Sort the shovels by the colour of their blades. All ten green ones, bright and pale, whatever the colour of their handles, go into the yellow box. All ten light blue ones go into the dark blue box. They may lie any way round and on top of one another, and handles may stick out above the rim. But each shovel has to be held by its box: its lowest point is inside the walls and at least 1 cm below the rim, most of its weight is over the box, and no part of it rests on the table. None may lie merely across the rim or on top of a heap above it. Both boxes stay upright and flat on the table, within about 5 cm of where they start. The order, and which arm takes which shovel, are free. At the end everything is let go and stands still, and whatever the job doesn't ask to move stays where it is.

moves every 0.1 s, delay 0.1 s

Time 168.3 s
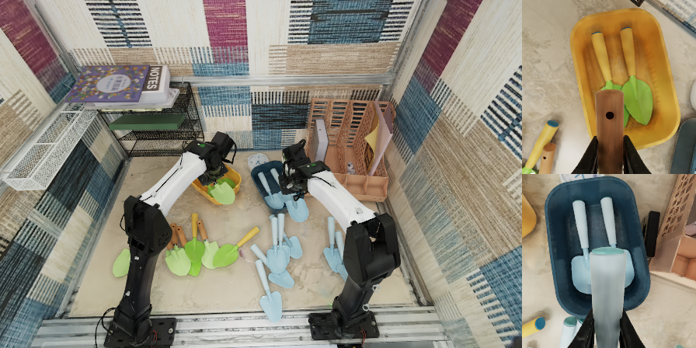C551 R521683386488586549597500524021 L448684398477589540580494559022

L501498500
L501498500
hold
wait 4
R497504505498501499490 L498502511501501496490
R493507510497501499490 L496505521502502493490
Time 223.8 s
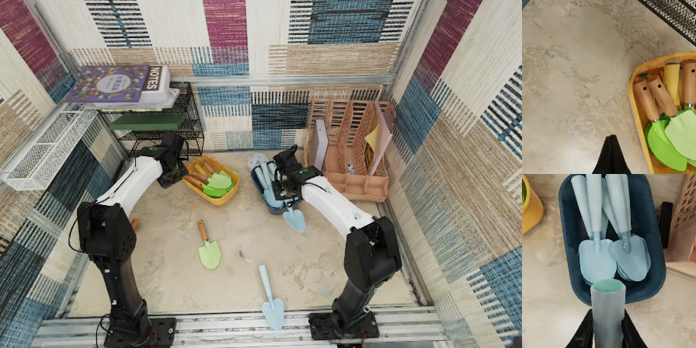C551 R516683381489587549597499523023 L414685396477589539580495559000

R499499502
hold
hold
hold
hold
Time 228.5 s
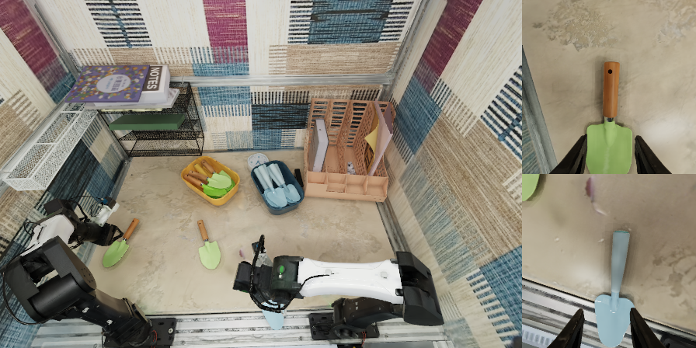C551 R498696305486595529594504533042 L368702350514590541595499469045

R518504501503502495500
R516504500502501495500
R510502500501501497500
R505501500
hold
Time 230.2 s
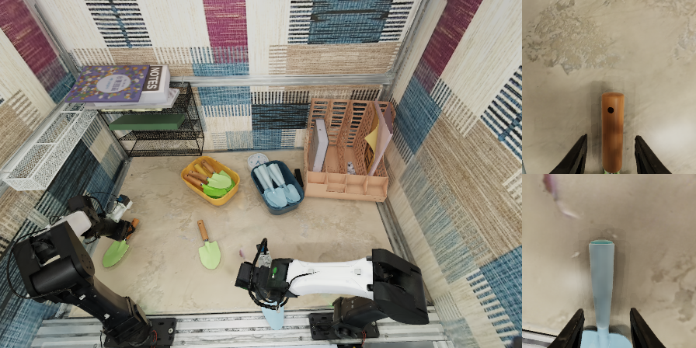C551 R501712311493594532597498525042 L371714360514589543594501467045

R491523505 L502522502499499499487
R493520503499499501500 L503519502498500498487
R494516503498499501488 L504515498497500498460
R495514503498499500488 L505513496496500498467
R499510502498499499462 L505507494496500497478
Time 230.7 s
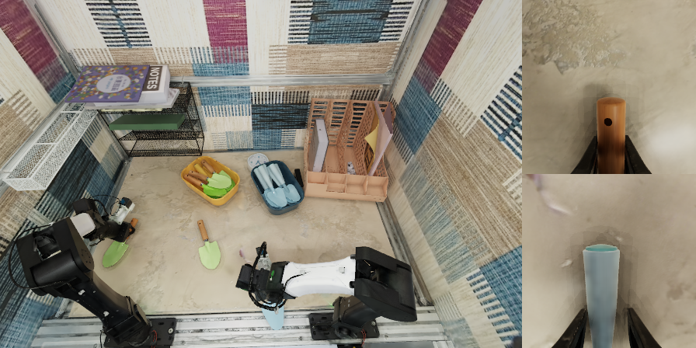C551 R500719312493594533597499526035 L370718361513589543595501468022

R502507500497499498468 L506503492495500497478
R507499498496499495479 L508491494494500497479
R512492496496499493479 L510480496494500498490
R513471496496499493479 L516465509496496500490
R510450497497499494490 L519453523500492503490
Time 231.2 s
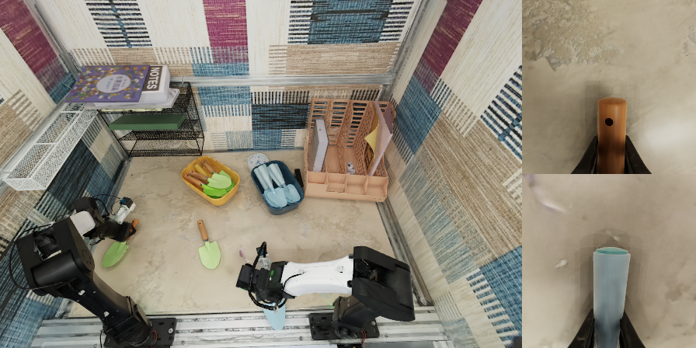C551 R502719312496595532596496526021 L372716360515591539595498469022

R500429504499497500490 L526453534502483504490
R495421509501496504490 L529460537502475503490
R499433529502493505490 L532469536501466501490
R502446547503492506490 L531474536501461500490
R507465567505489505490 L530474536501458500490
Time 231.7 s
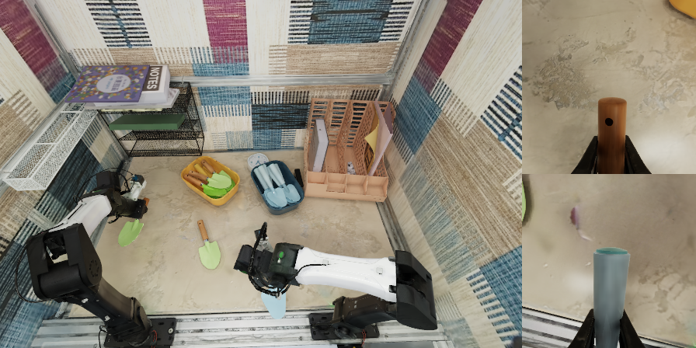C551 R500693318489593535596501527021 L387700375503590544599504486022

R506476575506485506490 L529476536501456500490
R504481580508481507490 L530481535500457499490
R501482583509479507490 L531486533498458499490
R498483586510478507490 L528488531499464499490
R499484588510478506490 L525488529499470499490
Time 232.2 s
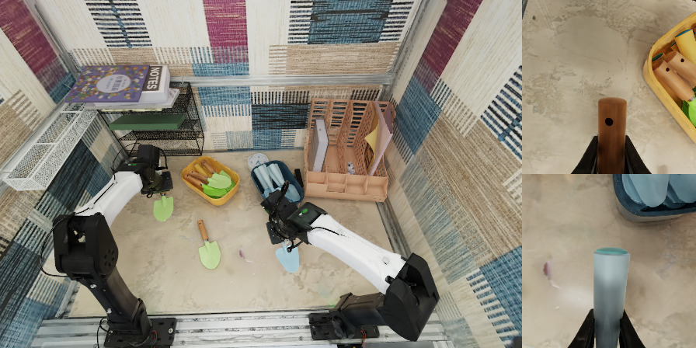C551 R511687347486591538595501532021 L405688393486588546596501527022

R501483586510480506490 L516493521500478498490
R502483584510482505490 L510496516500484499490
R500484567509485504490 L501503506499489500490
R498486551508488503490 L497507502498493502490
R494489530506490503490 L494508500497495502490
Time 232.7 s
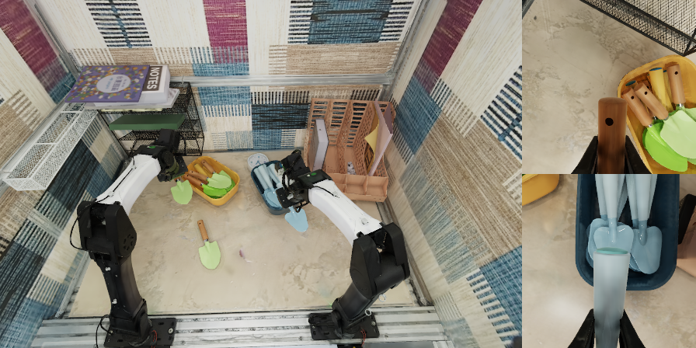C551 R518685376481589541590499543021 L414683402481587546589495546022

R491490518505492504490 L495508501497497503490
R490492513504494504490 L496508501498498503490
R491493512503496505490 L496507502498498503490
R492493513503497505490 L497506502499499503490
R492493513503497505490 L498504502
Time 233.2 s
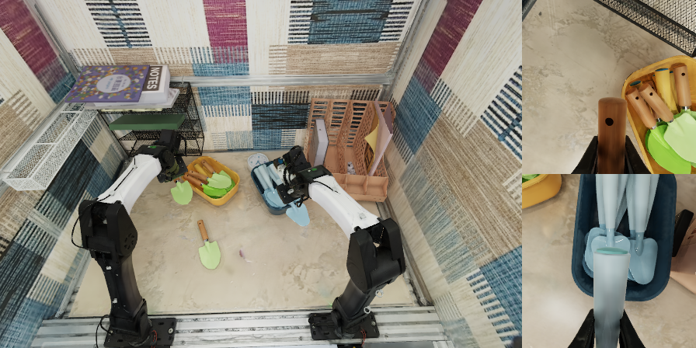C551 R517684379479588542588498548021 L413685402478588543587497549022

R494493511503498504490
R496495508503498503490
R498497505
R499499503
hold
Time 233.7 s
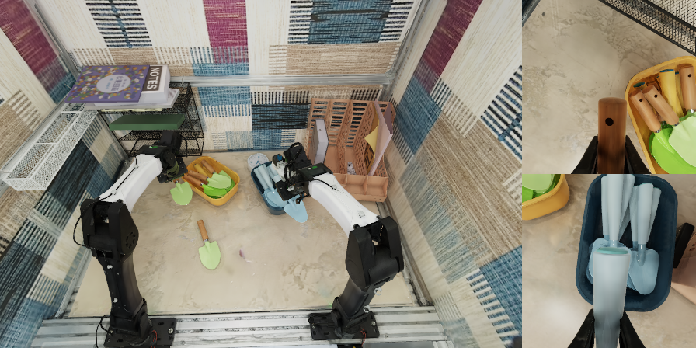C551 R515683381475586543586500550021 L412685402477587543587499550022

hold
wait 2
R499504507498500499490 L507501510503495497490
R498509515496499499490 L513504519507491495490
R495519538493497497490 L525512532513478488490
R494528554489494495490 L533520539517467481490
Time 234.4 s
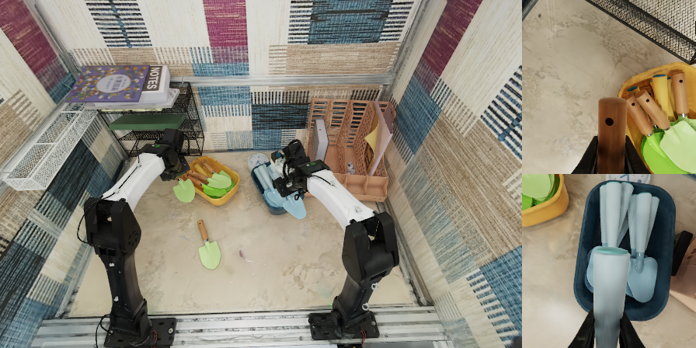C551 R514683387474586543586500551021 L415685405477586545585495553022

R491535569492494496490 L540531548516466480490
R491540571495495497490 L543537552515468481490
R493543548497497498490 L535540545510477487490
R495543530499497499490 L525541533506485492490
R498537506497498499490 L512532518503491496490
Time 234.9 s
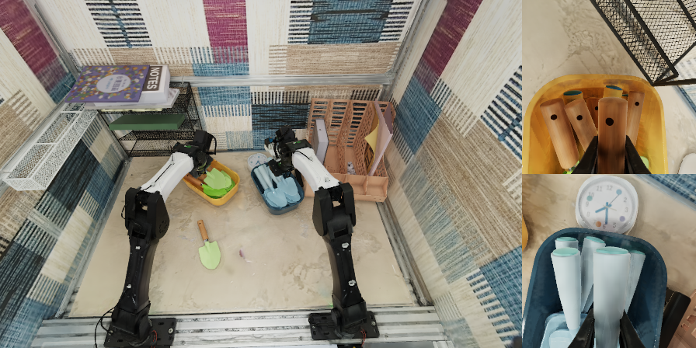C551 R510700417475589539584500554021 L434701425478583552561470574022

R498528500 L504523511502494498490
R500520496498499499515 L499510506502496499514
R502519492496500498515 L497504505502497499514
R503516490495500498513 L497506502500498500513
R503516489494500498500 L496507500
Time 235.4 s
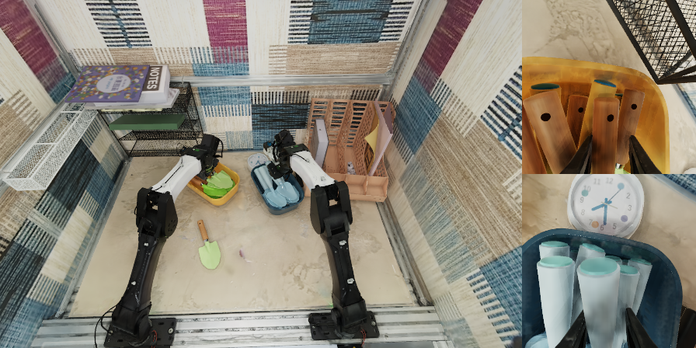C551 R510703419474588540583499555034 L435706428478582552557467575034

R504511487494500498500 L497498496
R505507484493500498500 L497490491
R509494480494500497507 L500475474500498500500
R512481476494500497507 L504460457501499500500
R519464466497505498529 L509458431499505502500
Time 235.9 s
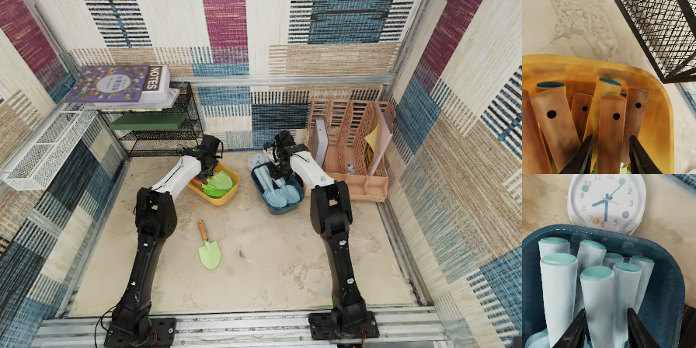C551 R510704417475589538583500555039 L435706424477583551557469576035

R524447458500510499526 L512458417498511504500
R527441451502514500539 L511475408494518507506
R526444453503517501526 L508490406490522510506
R521465461501514500514 L506500405487526512507
R516485470498511500500 L505504403485528514500
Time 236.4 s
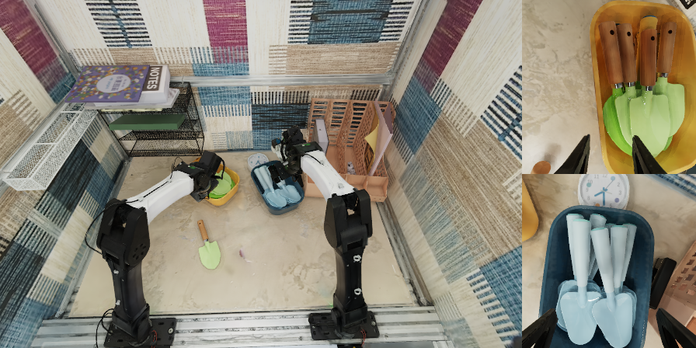C551 R517685404477588542588500547091 L440696389480586547571481567041

R510500481497507499500 L505502405487527513500
R508506485496505499500 L504501406488524512500
R506504488497504499500 L501501426491517509500
R505500490498504499500 L497501445494511506500
R505499491499503499500 L493502469496505505500
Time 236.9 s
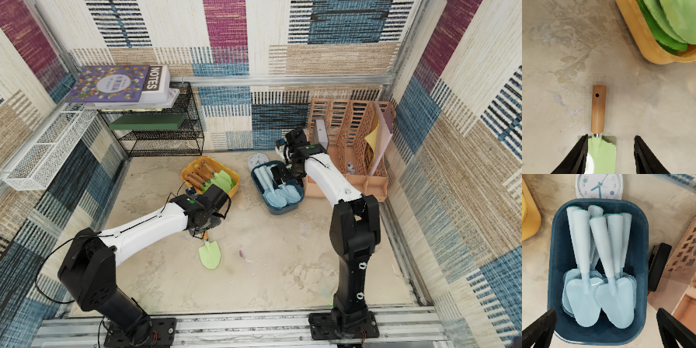C551 R519684400479588542590501543091 L447697356484590541591497542043

R505499491499503498500 L489503482497501504500
R504498492 L489502489497500503500
R503496495 L489502490497500503500
R502498496 L489502490497500503500
R501501497 L489502490497500503500
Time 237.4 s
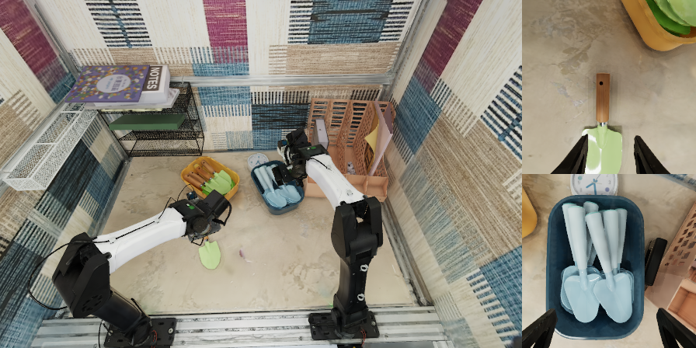C551 R520683398481588543592500540091 L447697352484590541592499540043

R500503498 L491501491498500502500
R500503499 L494499494
R500502499 L497499497
R499502500
hold
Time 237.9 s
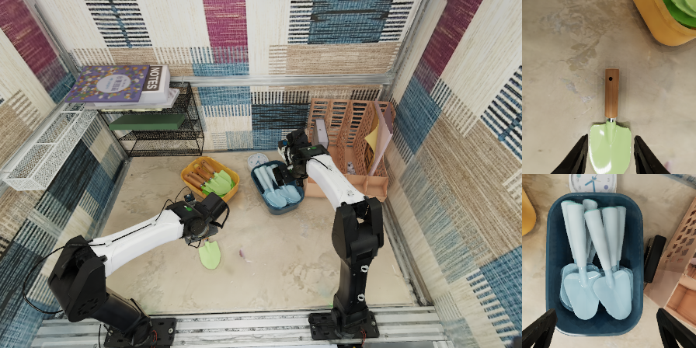C551 R521683398482589543592500540091 L444697350482590539592501540043

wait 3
L502506507500500498500
L503511514501500496500
L501526523500500495500
L499539530498500495500
L499547526496501496500
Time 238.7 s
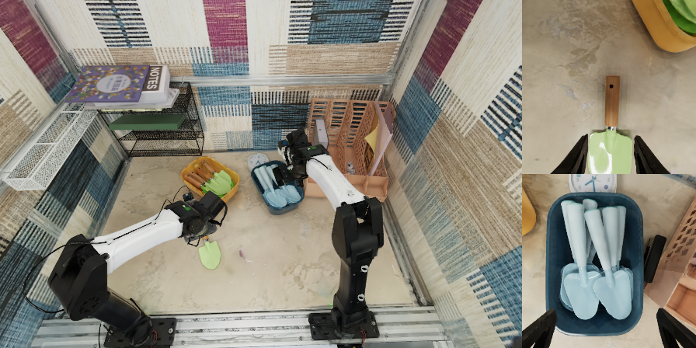C551 R521683397482589543592500540091 L442702354482590539591500541044

L502546520497502496500
L505538513499503496500
L507532510500502496500
L507526508500502496500
L506523506499501497500
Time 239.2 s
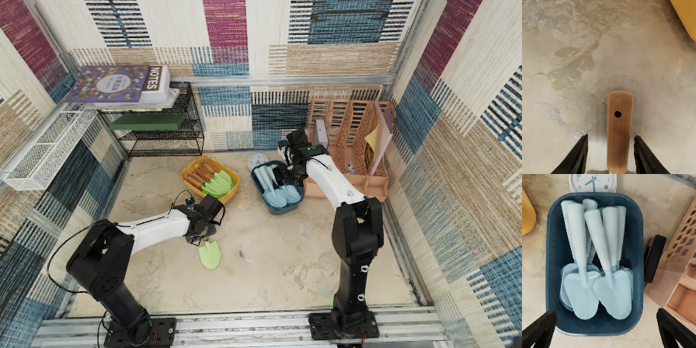C551 R521683397482589543592500540091 L439715357481592536591503540044

L505519505499501497488
L504517505499500497488
L503513502498500498461
L502511499497500498467
L500502495495500499479
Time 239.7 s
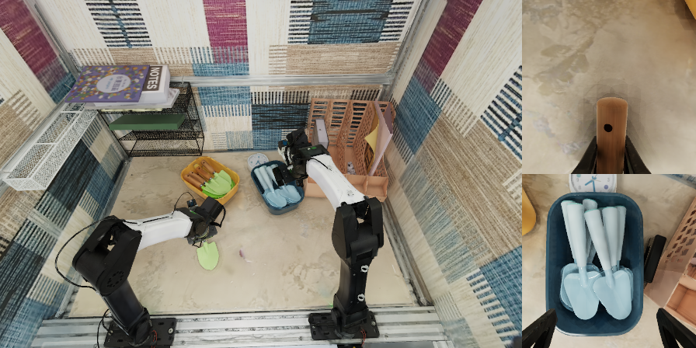C551 R521683397482589543592500540091 L439719359482591536592503540022

L498496491493500500479
L496474490493499502479
L495453490494499502490
L498429504501494501490
L499417513507490501490
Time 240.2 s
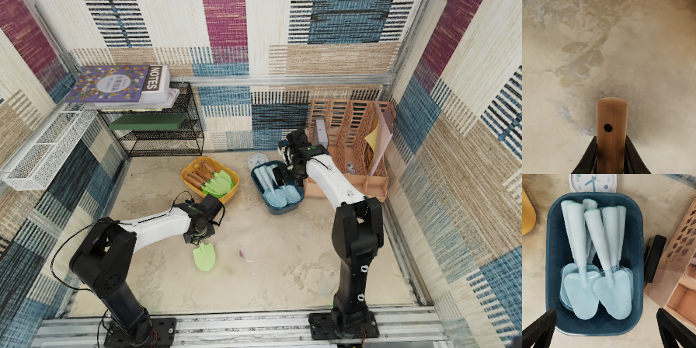C551 R521683397482589543592500540091 L438712356478593531591508540022

L496427534510485502490
L491442549510482503490
L488464562508481504490
L486482569507481504490
L489494555504486503490
